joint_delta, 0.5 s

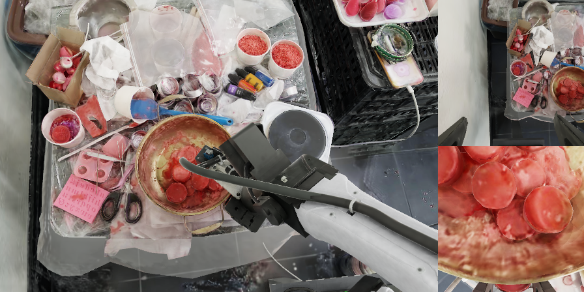R joints 33 85 38 -33 -4 -15, 205 -78 18, 12 18 -98, 76 -65 -2, 37. L joints 13 78 99 -84 7 11, 277 273 317, 47 -2 -88, -1 -100 2, 92. Camera 106 6 678, 29 -8 -95, -9 -99 5

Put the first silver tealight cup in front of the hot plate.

R503500493502512500495
